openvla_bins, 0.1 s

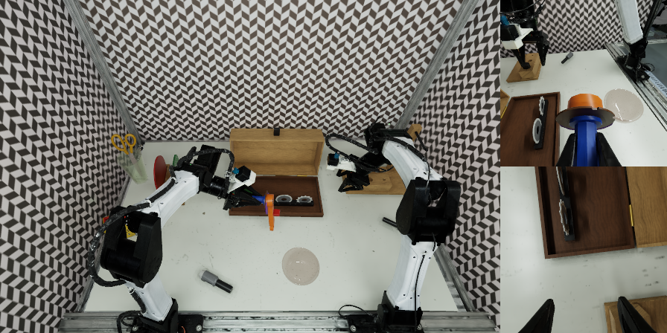R 315 53 921, -45 52 73, 12 -78 62, 60. L 21 96 783, 94 32 15, -17 77 -61, 21. Camera 879, -2 -63 -77

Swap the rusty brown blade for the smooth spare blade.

117 131 117 129 115 141 160 128 128 128 128 128 128 0
